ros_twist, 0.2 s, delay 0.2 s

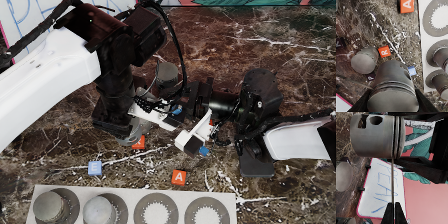R 343 17 156, 21 98 -1, -4 2 100, 2. L 283 97 160, -1 1 -100, -97 26 1, 57. Camera 5 0 713, 48 2 -88, 1 -100 -2

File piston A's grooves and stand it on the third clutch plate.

right_twist: {linear: {x: 0.001, y: -0.001, z: -0.002}, angular: {x: -0.01, y: 0.01, z: 0.00}}
right_gripper: {position: 0.000}
left_twist: {linear: {x: 0.000, y: 0.000, z: 0.000}, angular: {x: 0.00, y: 0.00, z: 0.00}}
left_gripper: {position: 0.017}
